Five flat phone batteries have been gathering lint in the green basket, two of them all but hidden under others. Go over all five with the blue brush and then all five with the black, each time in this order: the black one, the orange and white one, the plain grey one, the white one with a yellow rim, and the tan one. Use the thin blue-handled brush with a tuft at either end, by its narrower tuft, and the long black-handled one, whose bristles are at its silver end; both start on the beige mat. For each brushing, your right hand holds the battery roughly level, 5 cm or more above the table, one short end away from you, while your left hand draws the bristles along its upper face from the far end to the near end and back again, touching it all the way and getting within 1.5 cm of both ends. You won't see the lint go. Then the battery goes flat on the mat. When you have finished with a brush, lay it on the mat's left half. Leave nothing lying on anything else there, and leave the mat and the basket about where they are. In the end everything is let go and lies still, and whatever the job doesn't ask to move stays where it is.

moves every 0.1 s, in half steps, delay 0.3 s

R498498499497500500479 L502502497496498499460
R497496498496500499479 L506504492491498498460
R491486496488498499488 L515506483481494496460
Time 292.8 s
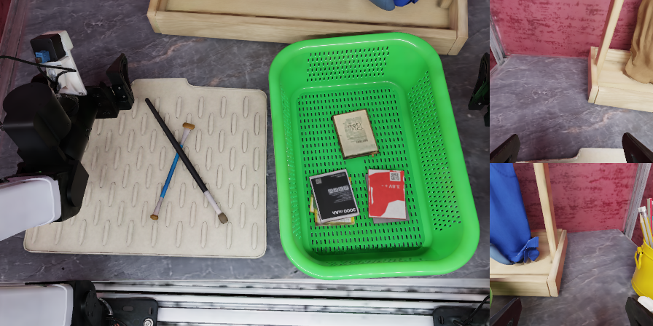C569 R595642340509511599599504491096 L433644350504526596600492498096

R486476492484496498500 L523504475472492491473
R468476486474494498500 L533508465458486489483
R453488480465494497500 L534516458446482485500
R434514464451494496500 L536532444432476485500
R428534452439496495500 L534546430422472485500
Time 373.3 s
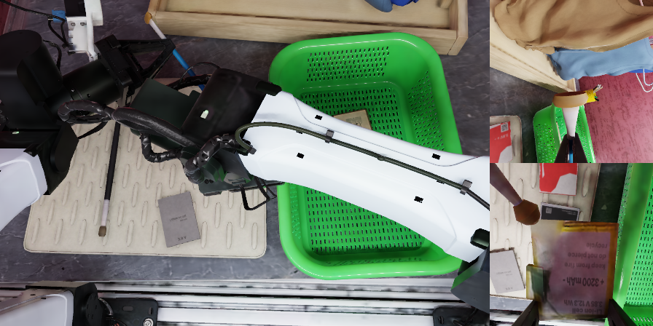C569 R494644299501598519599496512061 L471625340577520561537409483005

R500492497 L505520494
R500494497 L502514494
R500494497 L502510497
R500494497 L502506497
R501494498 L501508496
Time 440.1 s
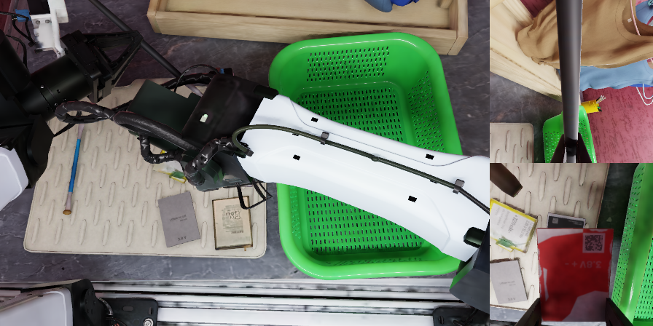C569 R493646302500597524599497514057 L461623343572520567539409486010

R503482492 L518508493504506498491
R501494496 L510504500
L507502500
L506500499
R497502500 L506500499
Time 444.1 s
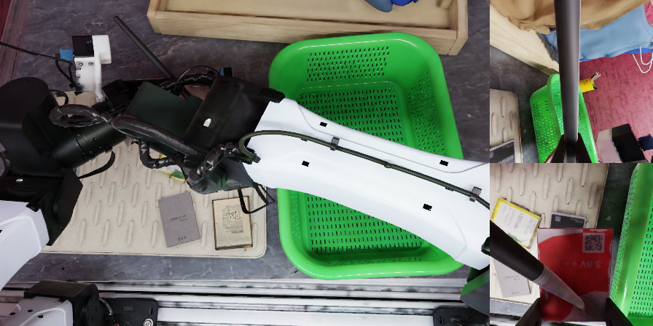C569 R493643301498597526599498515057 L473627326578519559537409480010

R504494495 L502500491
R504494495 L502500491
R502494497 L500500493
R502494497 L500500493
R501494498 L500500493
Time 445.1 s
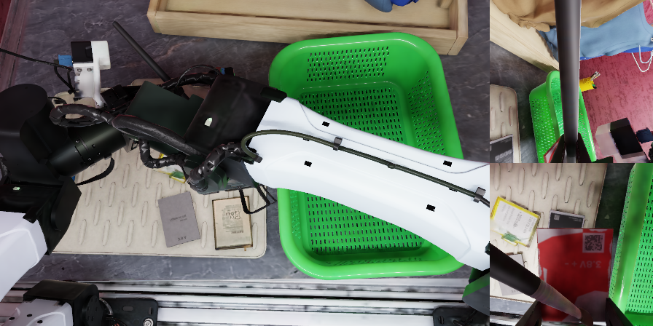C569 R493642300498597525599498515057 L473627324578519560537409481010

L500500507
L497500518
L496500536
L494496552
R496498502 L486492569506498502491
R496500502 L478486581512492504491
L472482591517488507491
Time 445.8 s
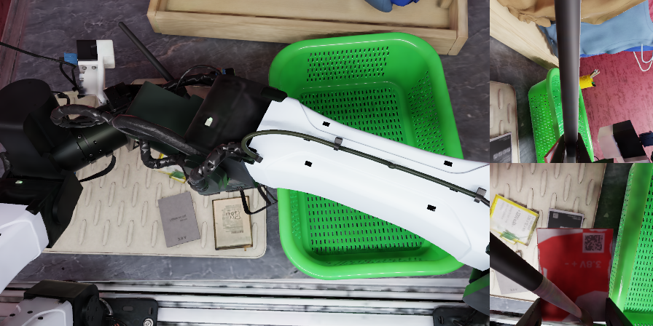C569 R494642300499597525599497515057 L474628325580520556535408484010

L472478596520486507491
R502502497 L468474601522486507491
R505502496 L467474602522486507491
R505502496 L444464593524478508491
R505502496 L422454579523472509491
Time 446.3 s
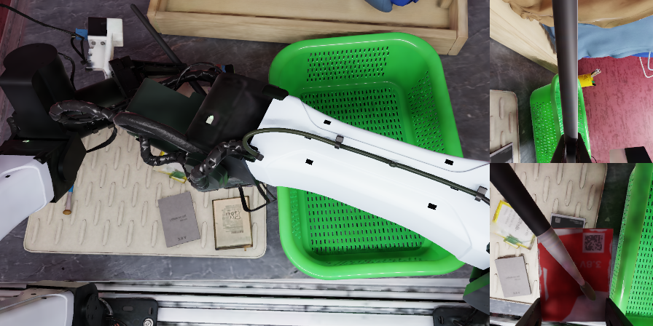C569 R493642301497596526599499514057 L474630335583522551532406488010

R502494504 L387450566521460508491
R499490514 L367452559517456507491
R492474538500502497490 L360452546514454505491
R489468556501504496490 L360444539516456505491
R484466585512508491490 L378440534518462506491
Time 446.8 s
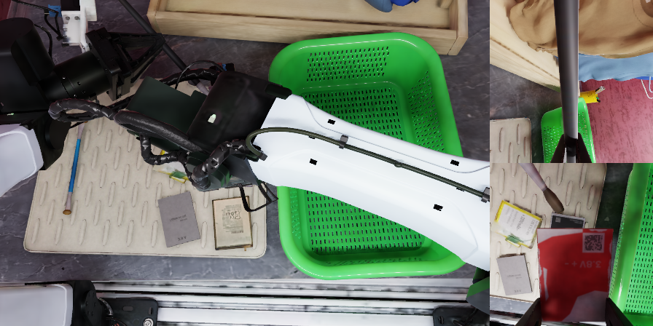C569 R493640301496596527599500514057 L462629347575523562536407490010

R487478599522510484490 L393442531518468506491
R489494596531510481490 L423446528516476505491
R492502591538510478490 L442446525516482505491
R498534578529508477490 L465450521516488505491
R490558574520508480490 L475450521516492505491
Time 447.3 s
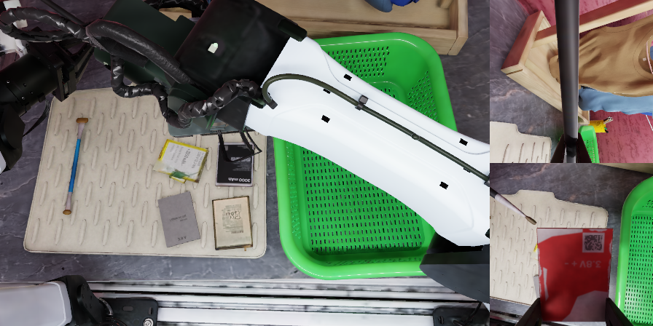C569 R486621315487591539599509511057 L439629351558524578539408500010

R491614560498506479490 L479452519516492505491
R484650553483504483490 L480452520516492505491
R486686537466502485490 L480452520516492505491
R481706523455500490490 L480452520516492505491
R480712510456498492490 L483454517515494503491
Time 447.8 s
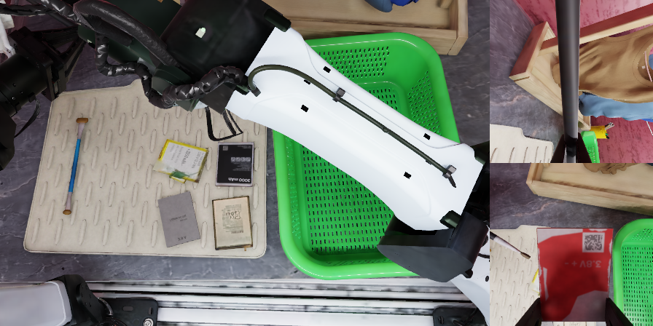C569 R486620325494585552600503507057 L436628351555524580539408501010

R480710503459498495490 L486466512510496503491
R486686499468498496490 L494480505506498502491
R486660502477498501490 L499490502
R489632505486498502490 L501496498
R494612505492498501490
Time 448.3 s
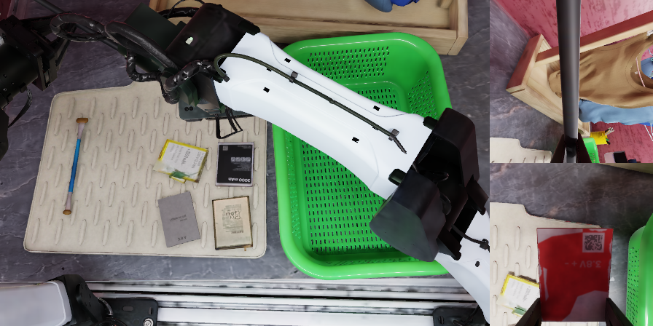C569 R487648328501594533600498505057 L433623354553521583541409497010

R492586507494498501490
R492568507
R495556506
R502558501494498498490
R506556499492500497490
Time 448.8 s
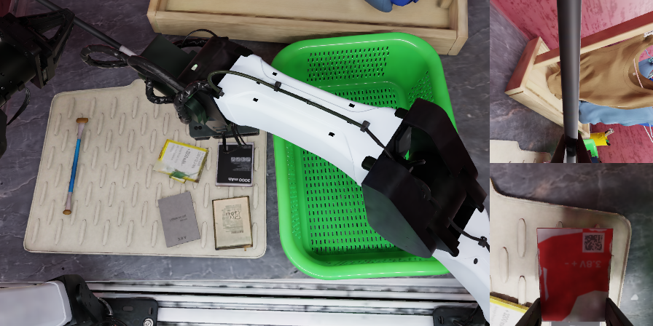C569 R486664328500596528600498505057 L433622354552520583541409496010

R506550499492500497490
R504544501492500497490
R506544499494500495490
R508544499494500495490
R508544499494500495490
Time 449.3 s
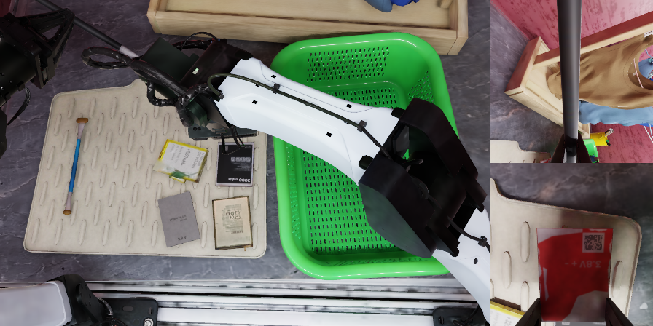C569 R485666328498596529600500505057 L433622354552520583541409496010

R507540498494500495490
R504532498494498495490
R502522497
R500510497
hold
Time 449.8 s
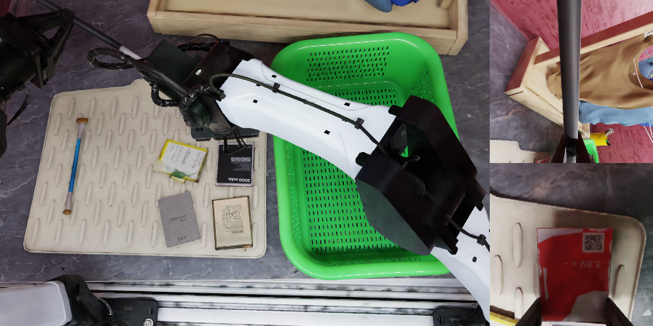C569 R486669329499596527600500505057 L433622354552520583541409496010

hold
R498498499500500500515
R498498499500500500515
R498498499500500500511
hold
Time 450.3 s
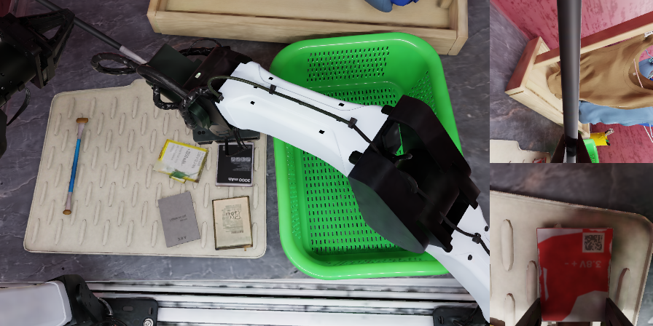C569 R486671328500597526600499506058 L433622354552520583541409496010

hold
hold
hold
hold
R500488500
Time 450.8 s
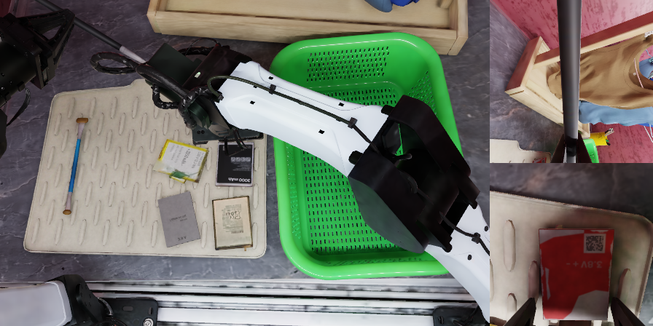C569 R486671328500597526600499506070 L433622354552520583541409496010

R500478500
R500452497
R500432493
R493428470501498498500
R486434445500494497500
R475458405498490496500
R460462376500486497500
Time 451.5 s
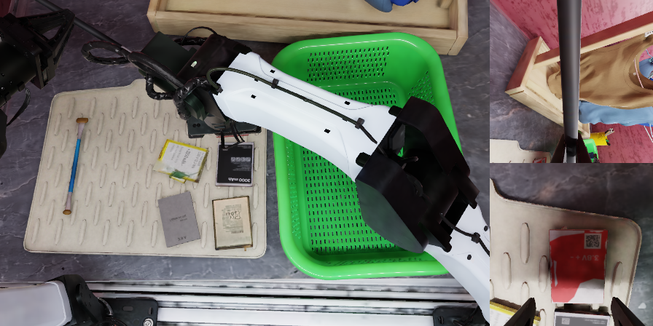C569 R485664329499596527600500506070 L433622354552520583541409496010

R450466362502486501500
R450468362505488504500
R455472372506490505500
R456474384507492508500
R461474404507494508500
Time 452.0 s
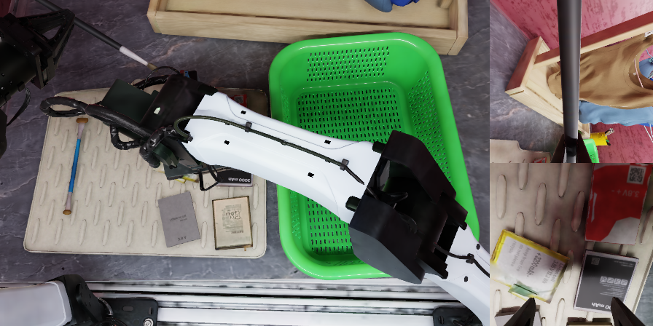C569 R477662309500597523599496517070 L433622354552520583541409496010

R465474420508496509500
R476472448507500508500
R484474468508502506500
R492474491508506506500
R499480504508506503500
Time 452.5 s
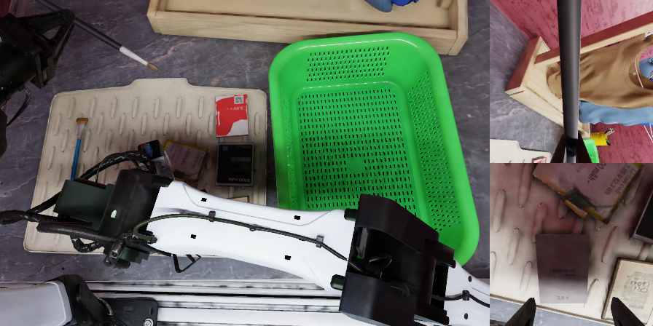C569 R468663284497597522596496527070 L433622354552520583541409496010

R502484507506506502500
R502484507506504502500
R501484508506504502500
R502486507506502502500
R502486507506502502500
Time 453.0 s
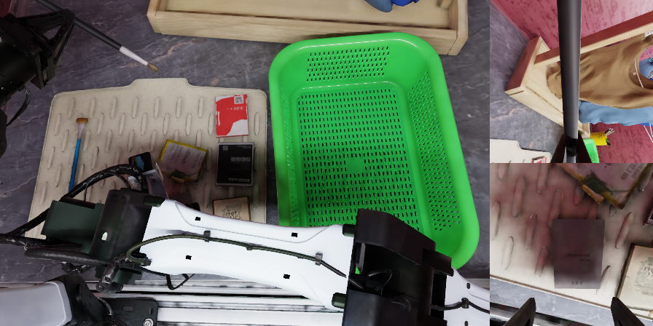C569 R466662281495597523596498527070 L433622354552520583541409496010

R500488503
R500488503
R502490501
R502490501
R500490500
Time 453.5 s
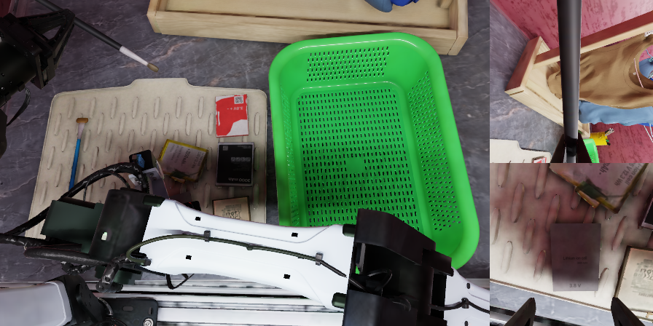C569 R466661282496597526597498526070 L433622354552520583541409496010

R501490498
R501494498
R501496498
hold
hold
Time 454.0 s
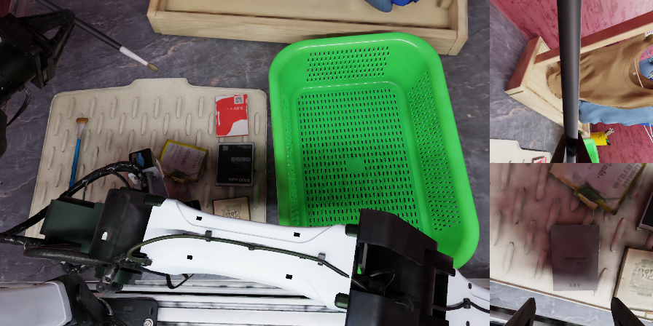C569 R466660282495596526597498525070 L433622354552520583541409496010

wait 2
R503512500
R502522501
R502540501
R493548502
R489544502501498506500
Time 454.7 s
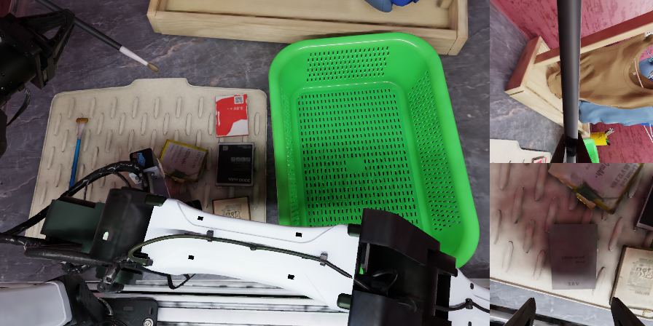C569 R467661282496596526597497525070 L433622354552520583541409496010

R483534503501498508500
R478522503500498510500
R480516503501498508500
R483514503500498507500
R488514499
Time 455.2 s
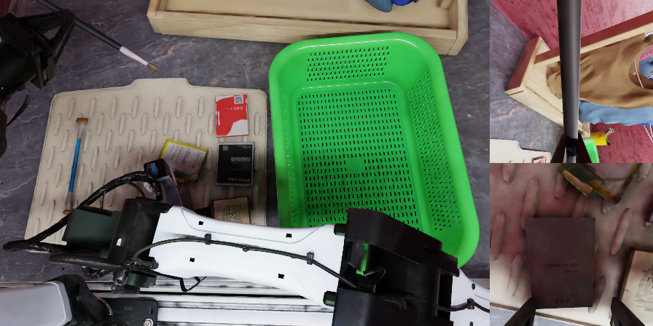C569 R469669281498597526597495525070 L433622354552520583541409496010

R490510500
R490506500
R491506498
R493506500
R494506498
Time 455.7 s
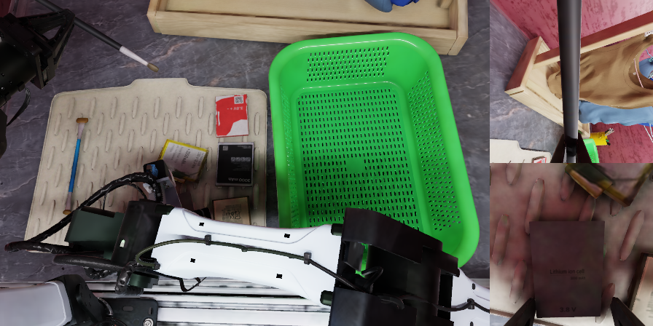C569 R468671282496596526597497525070 L433622354552520583541409496010

R497506498
R498506496
R500506497
R501506498
R501506498
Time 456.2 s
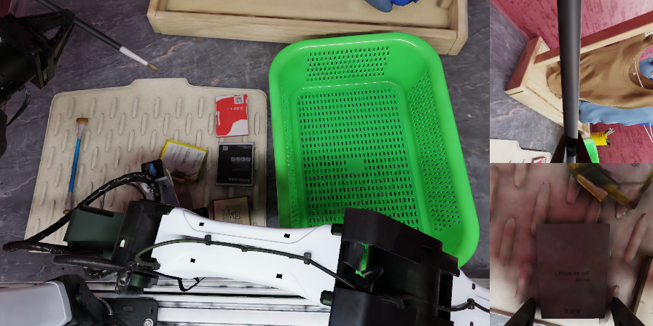C569 R467671282494596526597498526070 L433622354552520583541409496010

R501506498
R501506498
R501506498
R502506501
R502506501
R502506501
R501506498
R501506498
R501506498
R502504501
R502504501
hold
R500504500
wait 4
R500502500501500498474
R500502500501500498474
R502502501501500498486
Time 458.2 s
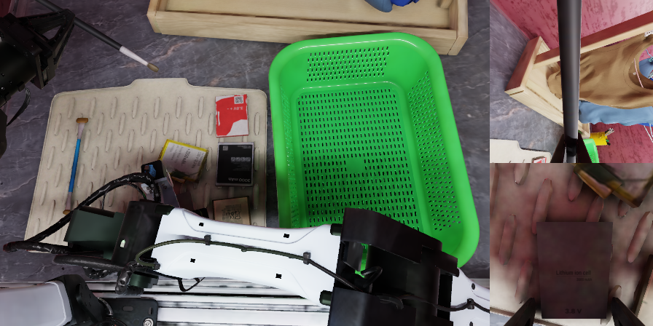C569 R467671282494597526596499526070 L433622354552520583541409496010

R503500502501502498490
R502500501501502498490
R502500501501500498490
hold
hold
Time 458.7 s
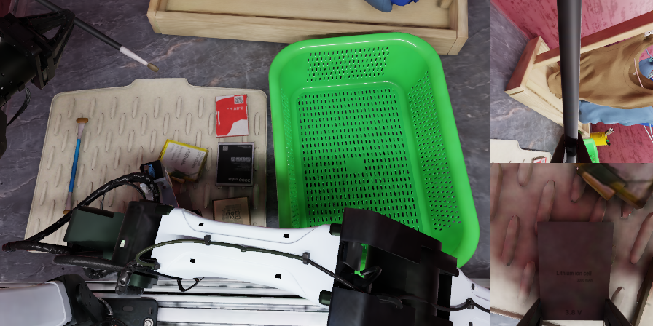C569 R466671282494596526596499526055 L433622354552520583541409496010

R502488501
R502474501
R506436505
R510398507
R529370524502502504490
R555358540502504504490
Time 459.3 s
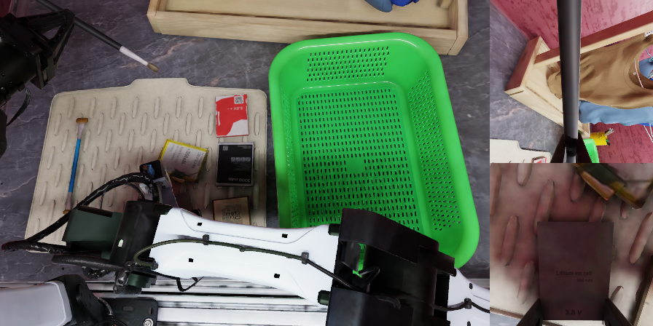C569 R466671282495597525596498526055 L433622354552520583541409496010

R597368564502510504490 L510500497500502500491
R620368580502514507490 L520500493500504500491
R619388578503514510490 L549500481500512500491
R599410568503512510490 L576502471498520499491
R565438543503506510490 L608510458497528498491
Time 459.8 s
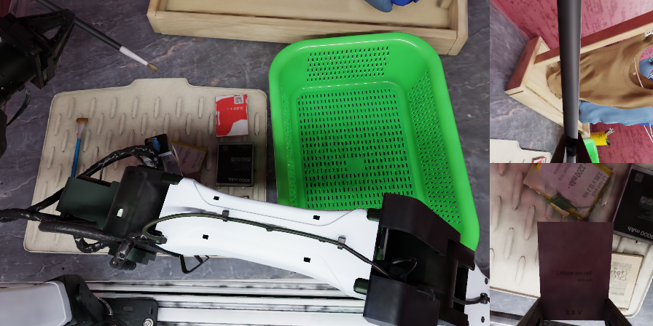C569 R475656288499597525597495522055 L433622354552520583541409496010

R543454526501500508490 L626516451494532498490
R521462508503498510490 L628522448492532497491
R504460501503496512490 L620520452492530497491
R497456498505496514490 L593526462491524498491
R496454499504496515490 L573528472493518500491
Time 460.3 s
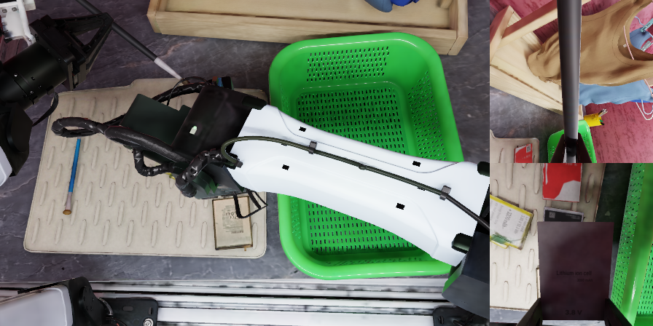C569 R493647300504597524599493513055 L452620348566518573540410486010

R494454498504496515490 L545534483493510500491
R494454498504498515490 L528540489493506500491
R496458499505498514490 L514540495
R496470499503498510490 L507540500
R498488499 L504538501
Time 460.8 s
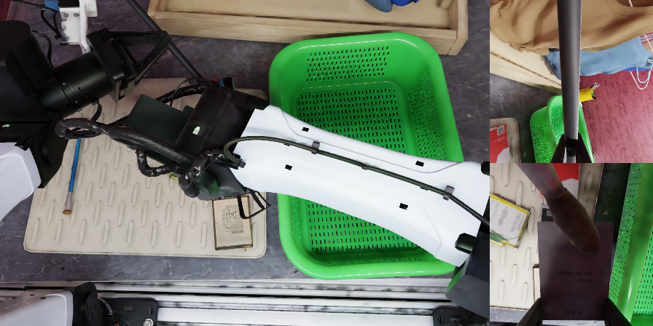C569 R494647300503597525599493514055 L470621340578518560537409480010

L502534504
R500508500 L500530503496498499491
R500506500 L500528503494498501491
R499506502 L500526503493498500491
R499506502 L500526503493498500491
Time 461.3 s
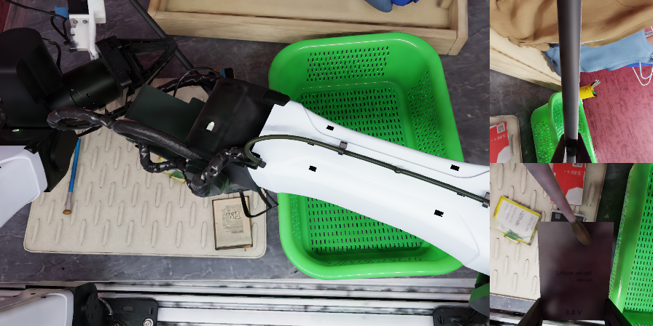C569 R493641299498596526599498515055 L471624340579518559537409479010

R499506502 L502526501493498500491
R499506502 L500524500493498500491
R500504500 L500514500
R500504503 L500510500
R500504503 L500508500
